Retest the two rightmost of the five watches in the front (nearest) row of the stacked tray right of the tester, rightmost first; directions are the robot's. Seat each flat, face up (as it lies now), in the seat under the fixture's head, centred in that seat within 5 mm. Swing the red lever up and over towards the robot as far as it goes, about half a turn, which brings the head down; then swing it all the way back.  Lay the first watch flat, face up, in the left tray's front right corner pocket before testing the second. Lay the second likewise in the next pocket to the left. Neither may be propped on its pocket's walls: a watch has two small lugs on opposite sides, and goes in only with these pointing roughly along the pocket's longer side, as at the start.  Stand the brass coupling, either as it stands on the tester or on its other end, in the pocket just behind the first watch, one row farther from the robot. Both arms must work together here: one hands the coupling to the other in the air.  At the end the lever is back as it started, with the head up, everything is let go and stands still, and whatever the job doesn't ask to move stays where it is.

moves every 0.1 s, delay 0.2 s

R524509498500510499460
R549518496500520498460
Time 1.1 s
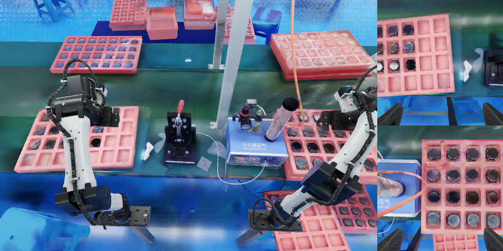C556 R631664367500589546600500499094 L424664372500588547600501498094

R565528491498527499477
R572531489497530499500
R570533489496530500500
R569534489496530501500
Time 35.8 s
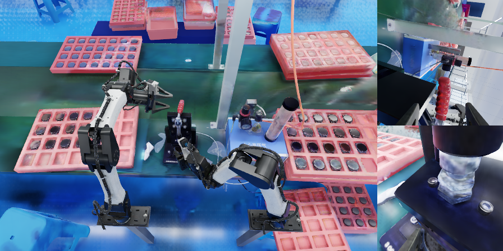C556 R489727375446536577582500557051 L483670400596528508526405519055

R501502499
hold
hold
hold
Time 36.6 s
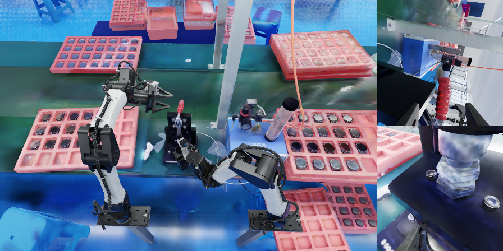C556 R490729375447538576582499557060 L483670400596528508526405519055

hold
hold
R499493500501500502500
R499488500502500503500
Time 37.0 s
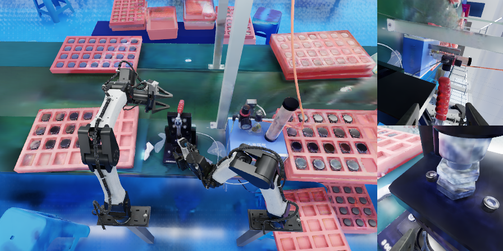C556 R490728375447538576582499557065 L483670400596528508526405519055

R503488499501501501500
R506487498500502500500
R516483486499503499500
R525478474499503497500
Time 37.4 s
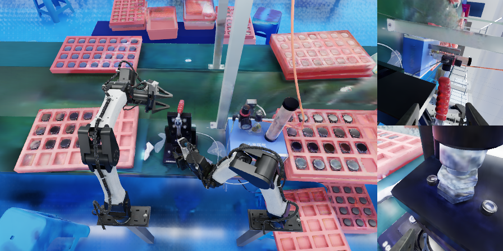C556 R489728375447537576582500557065 L483670400596528508526405519055

R533473465499503498500
R532472460
R527477463499502500500
R524481467499501500500
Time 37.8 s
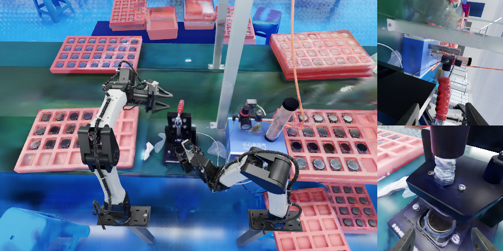C556 R495722368447537576582498557065 L483670400596528508526405519055

R517489479
R514495489498503499500
R510500496498504499500
R510502497498504499500
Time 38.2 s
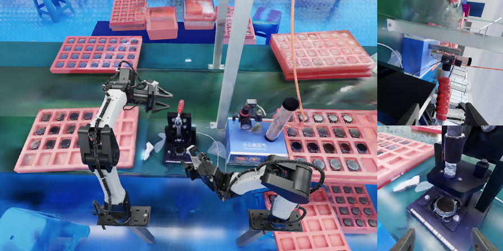C556 R499715359445535576580499559065 L483670400596528508526405519055

R509500497499503499500
R508500496499503499500
R507499496
R504497498
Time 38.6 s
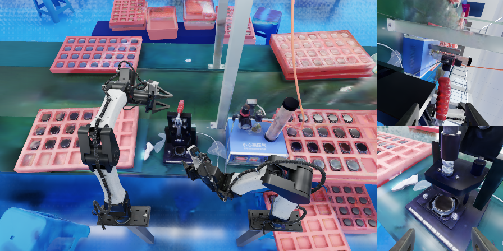C556 R501716359446536576581498558065 L483670400596528508526405519055

R503499500
hold
hold
hold
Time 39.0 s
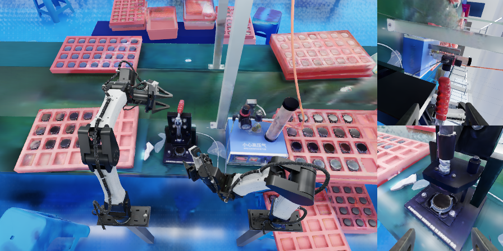C556 R502715358448537577582499557065 L483670400596528508526405519055

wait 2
R520506491492497490495 L510505498497503504500
R540513482484495480495 L521510497494505507500
R549503477481494479493 L530511497493508509500
R550498478480493480493 L532513497493509510500
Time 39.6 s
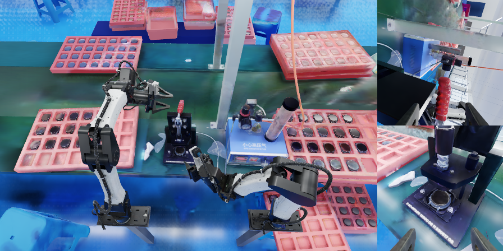C556 R505716356449541576582497557063 L485670399596529507527406519054

R555498483480497481493 L527504500502509507500
R558493487481501483500 L521495503510509504500
R558484489483505488500 L513483503520508501500
R559479488485508491500 L508475503527507499500
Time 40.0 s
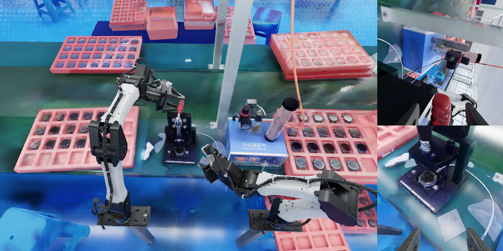C556 R521710352454557568580494559054 L496671399594535496535408517054

R561481488486510492500 L506472494534509497500
R563483489487511492500 L507462487543511495500
R565485492489514494500 L507456477551513494500
R566486495491517497500 L507449468556514494500
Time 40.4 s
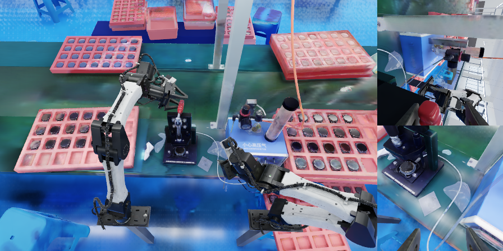C556 R539700350464566566586496551053 L498670399593536495536407500054

R563489494492517499500 L506448461558515494500
R558491493493516500500 L505451455556516494500
R554492493494514500500 L505459452554517496500
R551493494495512500500 L505465452553518497500
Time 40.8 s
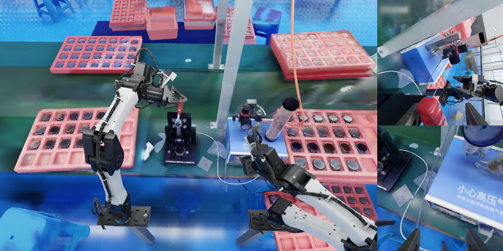C556 R561696350480570569595497530053 L497664393593536503534417456054

R551492496496512501500 L505474452553518498500
R550491498497511501500 L506482450552518499500
R552492499496513502500 L506490450551518500500
R552492499495514502500 L505494454551517500500
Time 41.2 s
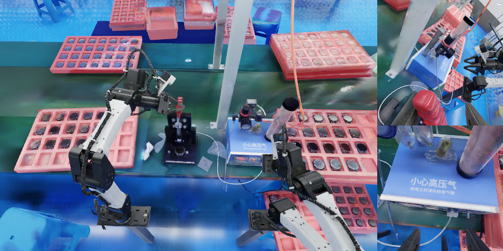C556 R583694349498571570600499503053 L496658382594534509526447419054

R556492500493517504500 L503500460552516501500
R560494503490519504500 L503505464552516501500
R564497503489521506500 L502510470553514502500
R565498503489522506500 L501514474552513503500
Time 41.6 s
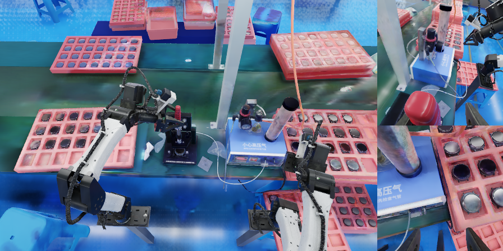C556 R606694346520576562595499470053 L496661369594531509514488402054

R565497503490523506500 L501518479552513504500
R565496504491523505500 L501520484553512504500
R566496508493519504500 L501524490551511505500
R569498510494516503500 L500526494550509505500
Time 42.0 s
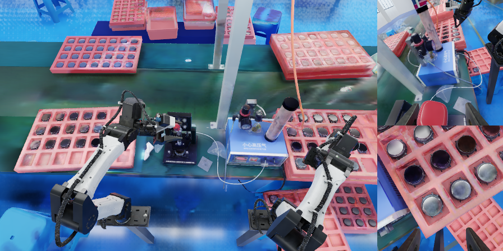C556 R628696345529586542582500443053 L495668361595529510500533406054

R571498511496514503500 L501526499544508505500
R573500512496513503500 L500525503540506505500
R575502512497513502500 L501523505531505504500
R575503513496513502500 L501522506525503504500
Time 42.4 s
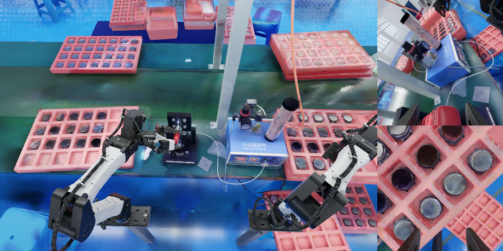C556 R648698346529592527570499429053 L495678358595527512489569428054

R565510513496510504500 L500522505517502503500
R556516512496507505500 L500525505512501504500
R535527506495504508500 L500526504505500504500
R521534502494503510500 L499527503501499504500
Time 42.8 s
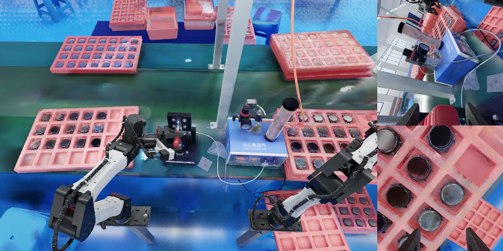C556 R671699351530593520561497421053 L495682359596525514485585449054

R509534499494502511500 L499523502498498504500
R505531499495501510500 L498520501496498503500
R504520498497501507500 L498519500494498504500
R503512498498501505500 L498519500494498504500
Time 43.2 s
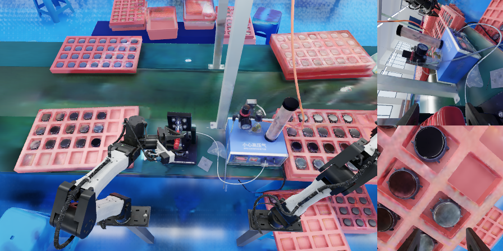C556 R678708352524596514560497420053 L496684360596524514484589457054

R503507498499501504500 L498519500493498504500
R503507497499501504500 L498519500493498503500
R503507498499501504500 L498518500493497503500
R503507498499501504500 L498518500492497503500
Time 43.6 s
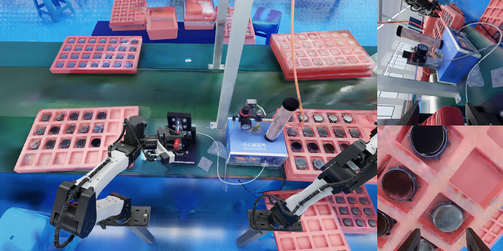C556 R678710352522597513560498420053 L496685360596524514484589458054

R502507498499501504500 L498518500492497503500
R499505499499501503500 L498518500492497504500
R498502500 L498518499492497504500
L498517499492497503500
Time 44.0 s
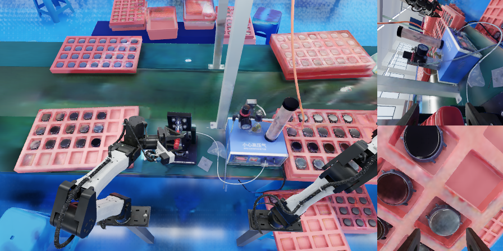C556 R679711352521597512559498419053 L496685360596523514484590459054

L498517499492498503500
L498517499491498503500
L498517499491498503500
L498516499492497503500
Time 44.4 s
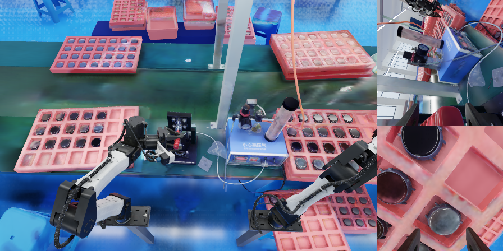C556 R679711352520597512558498419053 L496685360596523515485590459054

R499507499500500502500 L498516499492497504500
R498512497499500504500 L498516499491497504500
R498512497499500504500 L498517499491498503500
R497512497499500504500 L498517499491498503500
R497510498499500503500 L498517499491498503500
R497511498499499503500 L498516499492497503500
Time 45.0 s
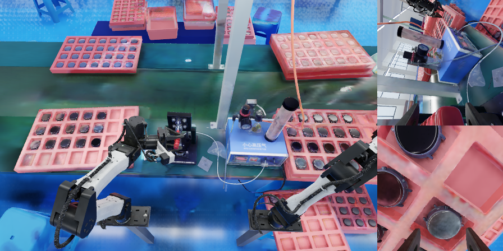C556 R679714351517598510558498419053 L496685360596523515485590459054

R497512498499499504500 L498516499492497504500
R497514498499499504500 L498516499491497504500
R497513498499499504500 L498517499491498503500
R497512498499499504500 L498517499491498503500
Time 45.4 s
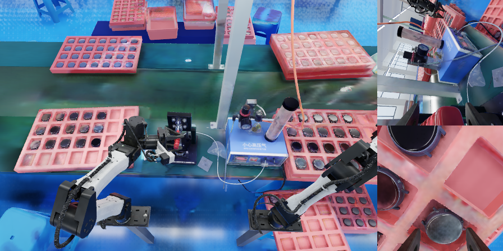C556 R679716351515598509558498419053 L496685360596523515485590460054

R497509498 L498517499491498503500
R497506498 L498516499491497503500
R497505499 L498516499492497504500
R497505498 L498516499491497504500
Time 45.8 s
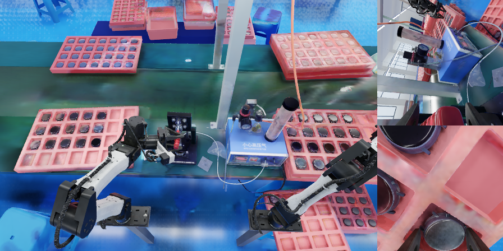C556 R679719351513599508558499418053 L496685360596523515485590460054

R497505498 L498517499491498503500
R497505498 L498517499491498503500
R497505499 L498517499491498503500
R497505499 L498516499491497504500
R497505499500499501495 L498516499492497504500
R497505499499499501495 L498516499491497503500
R497505499499499501494 L498517499491498503500
R496505500499499501494 L498517499491498503500
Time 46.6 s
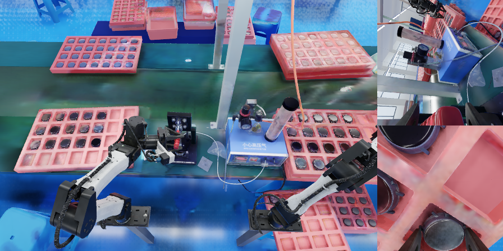C556 R679719351513599509558499418050 L496685360596523515485590460054

R496505500499499501495 L498517499491498503500
R496505500499499501495 L498516499491497504500
R496505500499499501507 L498516499492497504500
R496505500 L498516499491497503500
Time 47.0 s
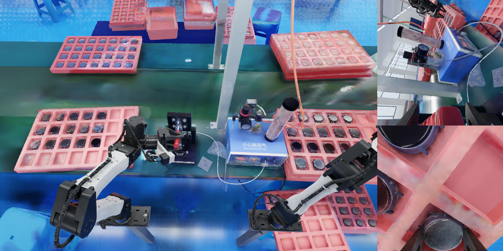C556 R679719351513599509558499418048 L496685360596523515485590460054

R496505500 L498517499491498503500
R497505500 L498517499491498503500
R496505500 L498517499491498503500
R497505500 L498516499491497504500
R496505500 L498516499492497504500
R497505500 L498516499492497503500
R497505500 L498517499491498503500
R497491500502499498500 L497508495483497504500
R497477500504499495500 L496498491475496505500
R498464501506500491500 L496484490467494503500
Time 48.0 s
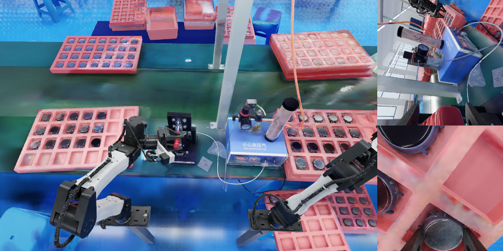C556 R679719351513599509558499418048 L496685360596523515485590459054

R499451501508500487500 L497472490464493500500
R492440504511495484500 L497463494461491497500
R485434506514489483500 L497455497460490495500
R464436503515482484500 L497450504459489493500
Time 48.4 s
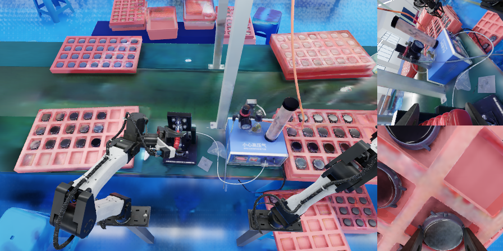C556 R678716350515598511558500419048 L495683359595530511483574435054

R449442499515478485500 L498448510459489492500
R438450498515475486500 L499447516460489491500
R435452501516473485500 L499447523461488491500
R431457503517471486500 L499450531463487492500
